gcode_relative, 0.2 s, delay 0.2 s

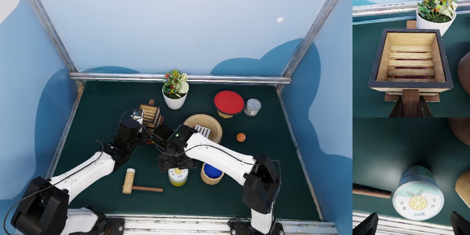R 212 7 124, 2 4 -100, 19 -98 -4, 94. L 375 160 147, 82 -17 -55, -20 -98 0, 20. Camera -80 7 901, 56 1 -83, 3 -100 1

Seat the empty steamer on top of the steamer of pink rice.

T2 G91 G1 X0.0 Y0.0 Z0.0 A0.0 B0.0 C0.0 S0.0
